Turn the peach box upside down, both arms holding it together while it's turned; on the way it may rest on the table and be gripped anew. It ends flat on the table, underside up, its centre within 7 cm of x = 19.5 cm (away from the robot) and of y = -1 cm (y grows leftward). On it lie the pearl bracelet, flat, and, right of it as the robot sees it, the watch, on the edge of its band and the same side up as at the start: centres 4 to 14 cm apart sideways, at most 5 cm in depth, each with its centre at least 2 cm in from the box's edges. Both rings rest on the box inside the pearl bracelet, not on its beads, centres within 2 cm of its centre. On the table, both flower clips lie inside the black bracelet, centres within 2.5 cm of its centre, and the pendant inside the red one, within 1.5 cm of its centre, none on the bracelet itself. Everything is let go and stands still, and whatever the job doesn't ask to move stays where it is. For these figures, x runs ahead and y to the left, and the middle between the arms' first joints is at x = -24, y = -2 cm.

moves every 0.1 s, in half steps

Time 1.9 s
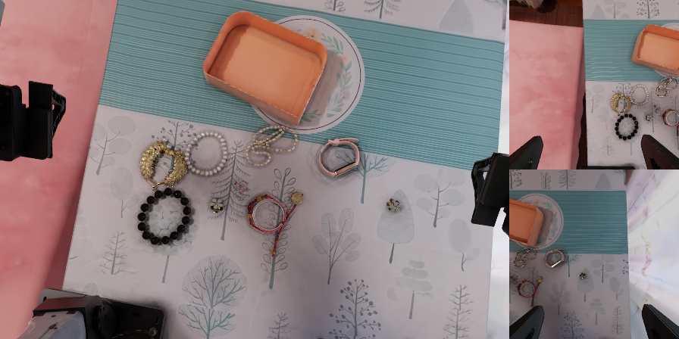C582 R570618265505589544598503483093 L440616288508589545598501481092

R489512511496502501500 L512514513498502500500
R479526525494504503500 L525526523494504501500
R458550550489508506487 L548552546490508503487
R448568565483514508487 L563572562486510504487
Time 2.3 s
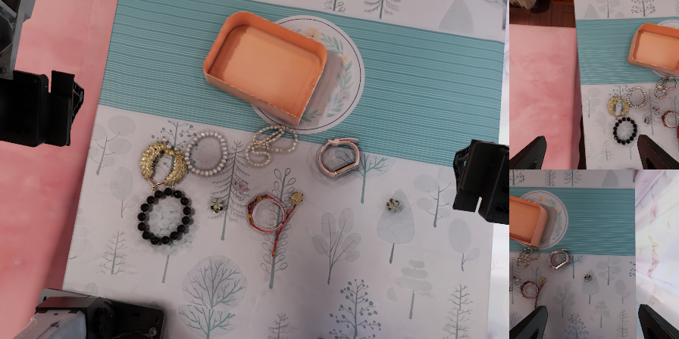C582 R565623270503591541599504484083 L445622293509590542597501476083

R438584577479520509484 L574588573483510506484
R434592583477526509489 L579596576481508507490
R431594586477530509485 L583596578481508509485
R431592586477530507489 L581596578483508508489
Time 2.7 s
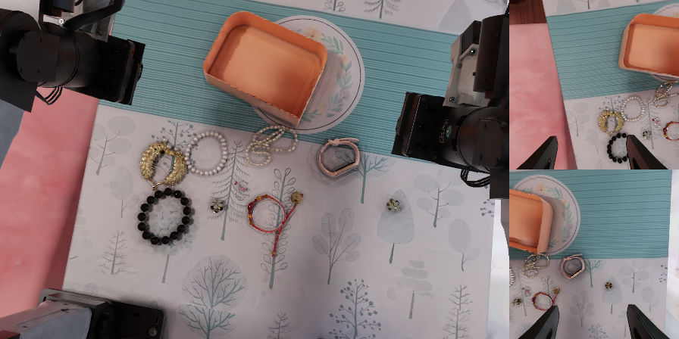C582 R552640283500597525597506477063 L460640306509595529594501467062

R430586592481530507485 L582588584485510508485
R429572602487530506489 L585574594491510505489
R427564605491528507485 L588568597492510503485
R425566605489528508489 L592570597492512503490
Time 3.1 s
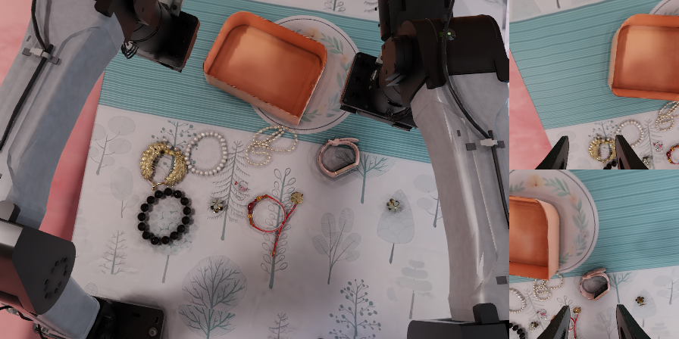C582 R540656297499599511594505466042 L474657320507598517592501460042

R430564594489524508487 L585566590492512503487
R431562586489522510491 L579564580492512503491
R444542566493518509493 L561542563496508503493
R453524553497516508500 L547526548500506500500
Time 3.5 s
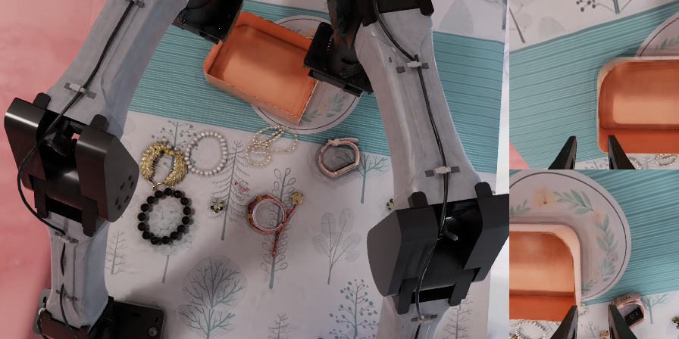C582 R532669309499600502590502457030 L485670331505599510589500455030

R468504534503510508500 L528504529
R477492523505506507500 L517492518
R484488514505504505500 L509488509
R484490514505502505500 L509490507
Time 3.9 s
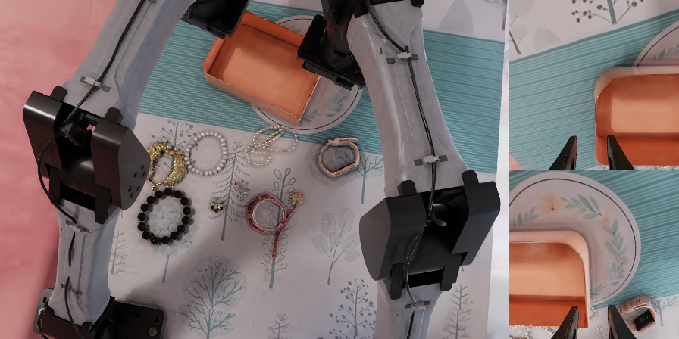C582 R530669312497600502589503455029 L487671333505599510589500454029

R485494512 L509490507
R485494510 L509490507
R487496508 L509492505
R490498503 L504498501
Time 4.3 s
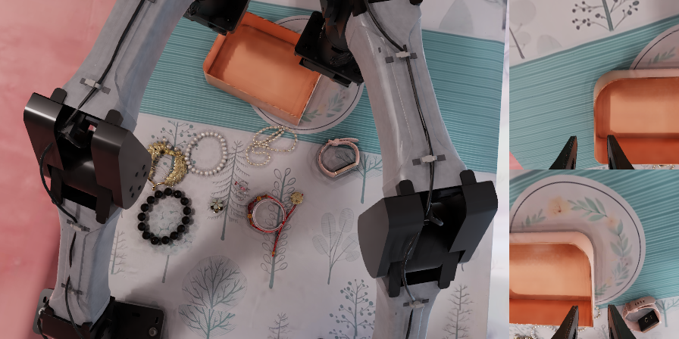C582 R528669313496600504589506454029 L488669334506599512589501454029

R494500503
hold
hold
hold
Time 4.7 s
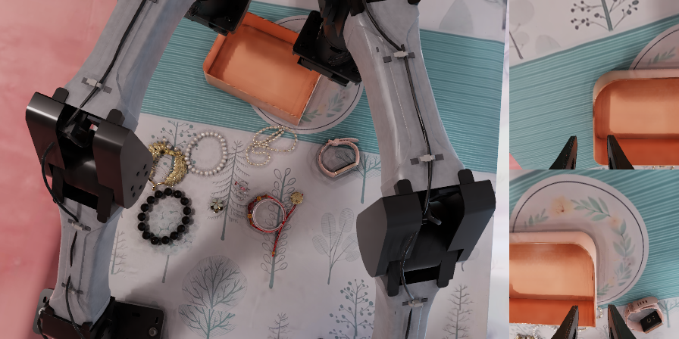C582 R528669313495600504589506454029 L488670334505599511589500454029

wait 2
R502516500496500497491 L500520498496500503491
R502534500493500495491 L501540496493500505491
R502554500489500495500 L499558496489500506500
R501562496487500496500 L499564496487500506500
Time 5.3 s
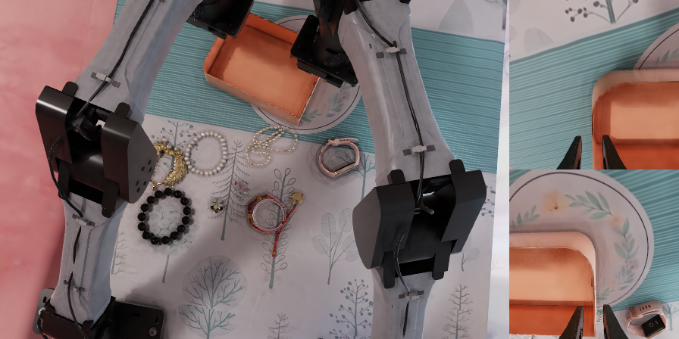C582 R528674313496600499589503454021 L488676334503600507589500454021

R504558497490500497500 L500556498491500505500
R504550499492500497500 L502544502494500503500
R504532499 L500526500
R504522499 L502516502
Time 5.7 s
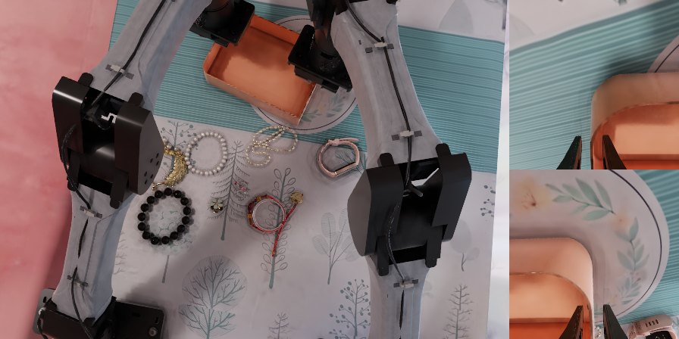C582 R528681312497600494589500454021 L488682333501600502589500454021

R504508501 L502506502
R502504502 L500504500
R504504501 L500504500
R502504502 L500504500
R502504502
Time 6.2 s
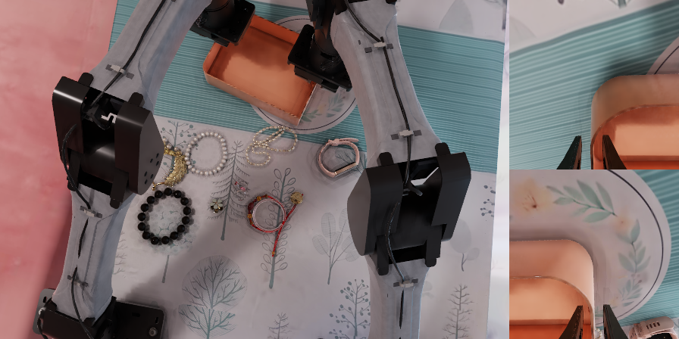C582 R528681312497600494589500454021 L488683333502600503589500454021

R504504499
R504504497
R504504497 L500504500
R504502497 L500504500
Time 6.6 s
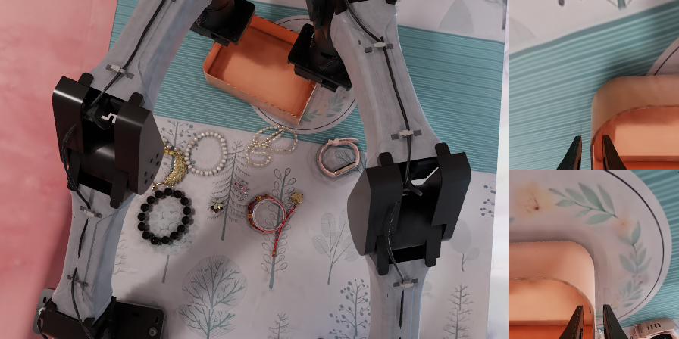C582 R528681313496600495589501454021 L488683333502600503589500454021

R503502496 L500504498
R503502496 L499504496
R503502496 L499504496
R504502497 L499504496
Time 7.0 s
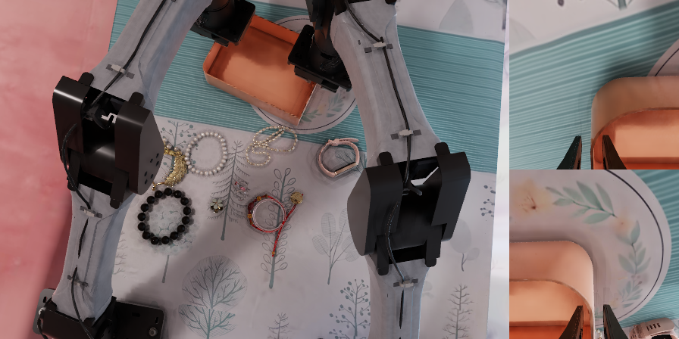C582 R528681313497600494589500454021 L488683334502600503589500454021

hold
hold
R500500498500500500492 L500500498498500500492
R500500498500500500492 L498500498500500500492
R502500500500500500489 L498500500500500500489
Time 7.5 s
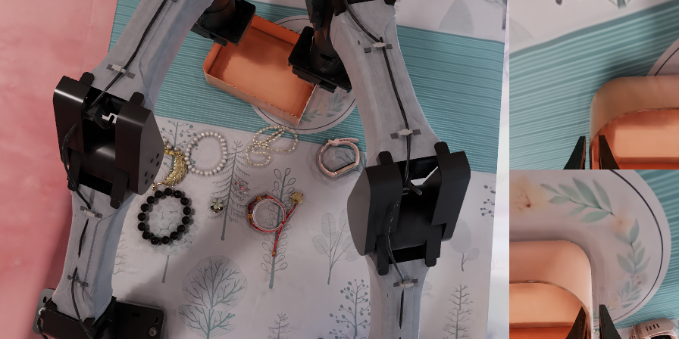C582 R528682312497600493589499454010 L488683333502600502589500454010

R500496502502500500491 L498500498500500500490
R500496502502500500494 L500496502500500500494
R502496502 L498496502
R502496502 L499494504
R502496502 L499494504
R503492504 L499488504
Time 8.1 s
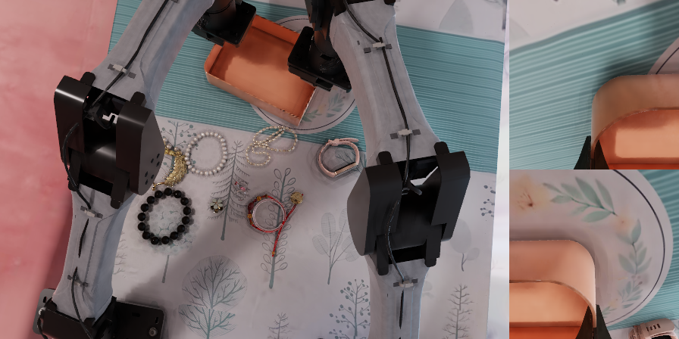C582 R528682312497600494589500454003 L488684333501600502589500453002

R505486505500500500499 L500482502
R507470507512498496499 L502466502514498496499
R508456515525496493499 L504450503523496493499
R511442511535494489499 L500432498535494489499
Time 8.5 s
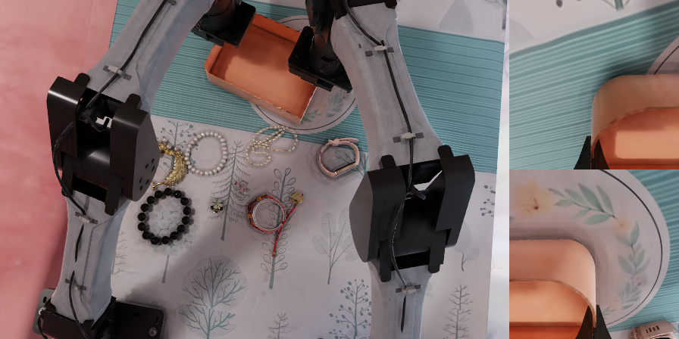C582 R528681313498600499589501455003 L488683333504600508589500454002

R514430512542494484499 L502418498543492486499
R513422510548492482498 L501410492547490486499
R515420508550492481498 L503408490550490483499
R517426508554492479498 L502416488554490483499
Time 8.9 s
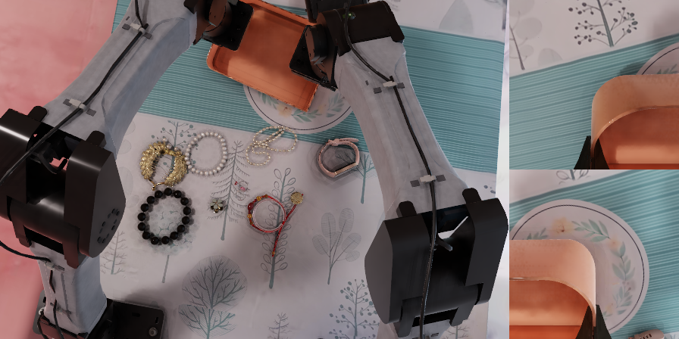C582 R530673316506596527591505459001 L490673335512593536591505458001

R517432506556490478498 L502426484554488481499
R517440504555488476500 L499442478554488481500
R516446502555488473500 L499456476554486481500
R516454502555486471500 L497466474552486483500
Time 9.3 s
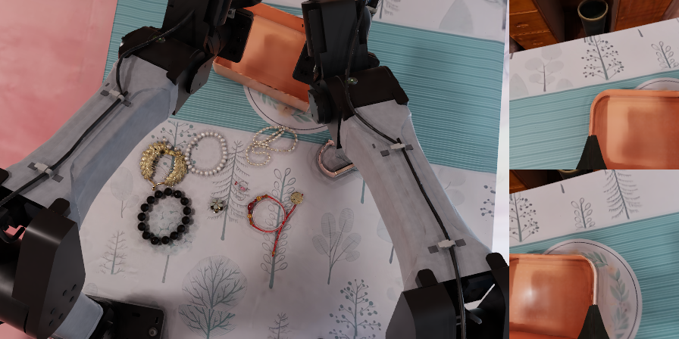C582 R532667319514580559593510465000 L492664335520572566593506465000

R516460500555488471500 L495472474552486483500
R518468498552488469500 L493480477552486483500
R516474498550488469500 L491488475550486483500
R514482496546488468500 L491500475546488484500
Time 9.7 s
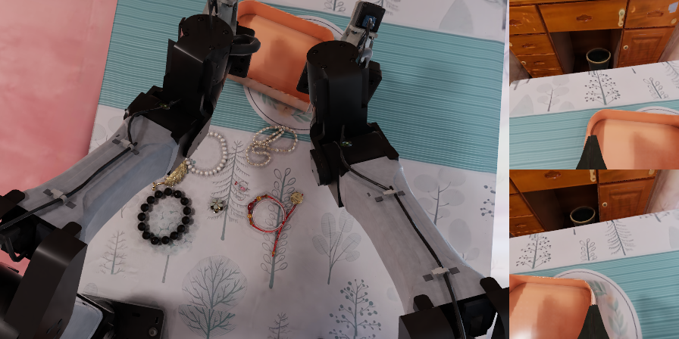C582 R535663321519551584595511472000 L493660334524542588596505472000

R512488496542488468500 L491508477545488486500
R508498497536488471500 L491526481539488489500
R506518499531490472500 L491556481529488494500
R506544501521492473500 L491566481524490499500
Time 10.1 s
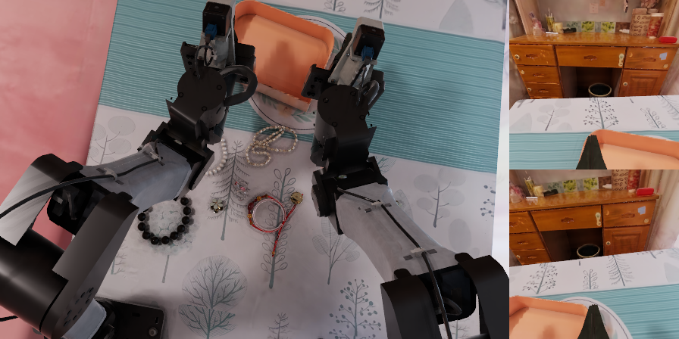C582 R536659322519521596597509479000 L494659334522511597598499478000

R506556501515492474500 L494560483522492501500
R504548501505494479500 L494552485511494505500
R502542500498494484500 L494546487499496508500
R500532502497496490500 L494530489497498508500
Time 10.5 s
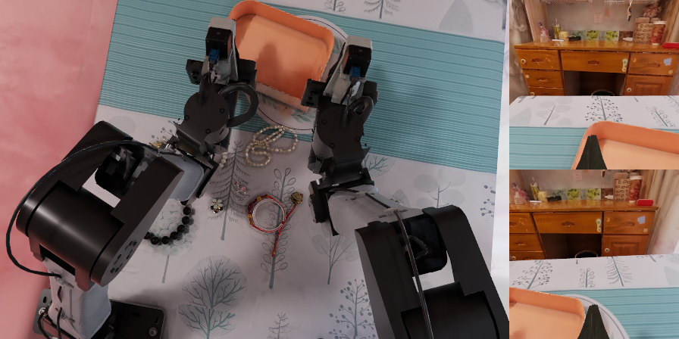C582 R537665322519514597598502481000 L494666333519505598598499481000

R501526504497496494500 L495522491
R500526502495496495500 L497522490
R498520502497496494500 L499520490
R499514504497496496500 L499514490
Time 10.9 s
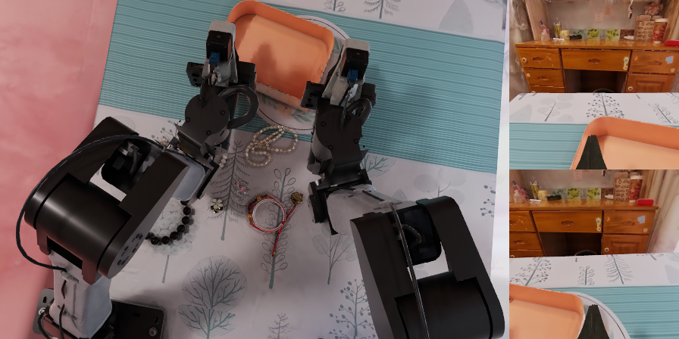C582 R537667322519514597598501481000 L493669333518505598598499482000

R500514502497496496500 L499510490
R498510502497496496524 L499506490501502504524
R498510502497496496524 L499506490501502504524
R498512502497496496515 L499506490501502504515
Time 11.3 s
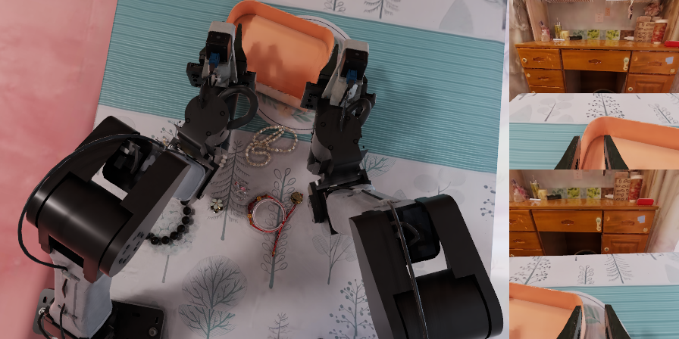C582 R537668322519514597598501481023 L493668333518504598598499482023

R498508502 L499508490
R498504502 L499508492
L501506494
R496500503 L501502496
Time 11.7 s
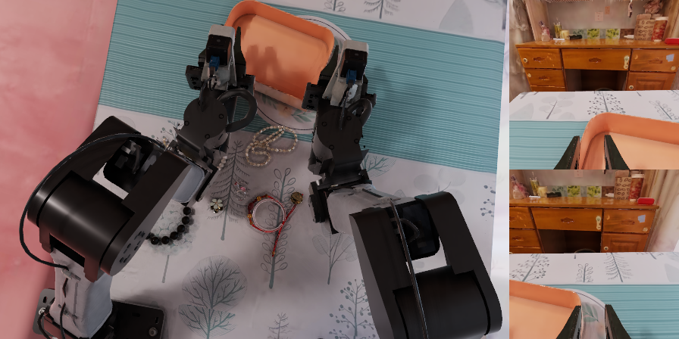C582 R537669322519515597598499481024 L493669332518505598598501482024

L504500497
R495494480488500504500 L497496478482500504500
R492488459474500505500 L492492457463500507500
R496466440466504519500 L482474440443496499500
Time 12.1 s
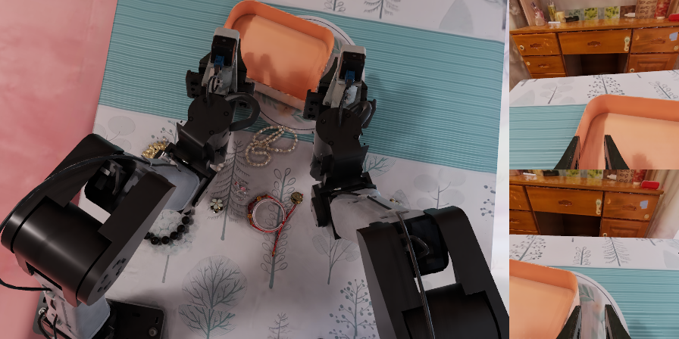C582 R538674317519531593598494482024 L492673327518525595598507480024

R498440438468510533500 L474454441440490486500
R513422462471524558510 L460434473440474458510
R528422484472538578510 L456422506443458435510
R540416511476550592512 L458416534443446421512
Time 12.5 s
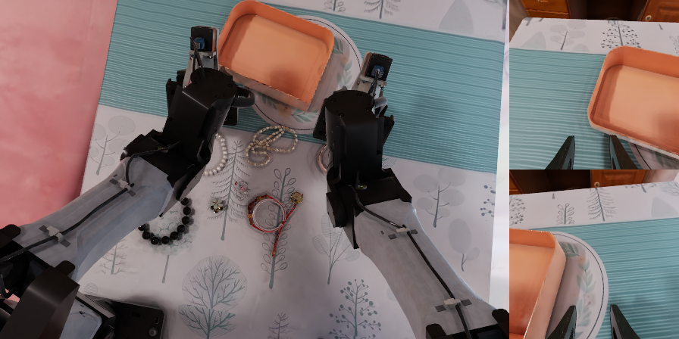C582 R543674305520566573595506469035 L483674317508565575600496492035

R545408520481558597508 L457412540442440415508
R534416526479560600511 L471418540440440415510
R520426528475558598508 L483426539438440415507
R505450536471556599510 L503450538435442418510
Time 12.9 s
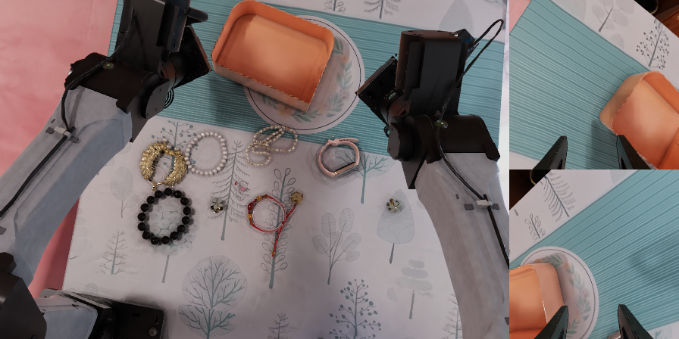C582 R552665305506586550569533436049 L474666321512587548590470532049

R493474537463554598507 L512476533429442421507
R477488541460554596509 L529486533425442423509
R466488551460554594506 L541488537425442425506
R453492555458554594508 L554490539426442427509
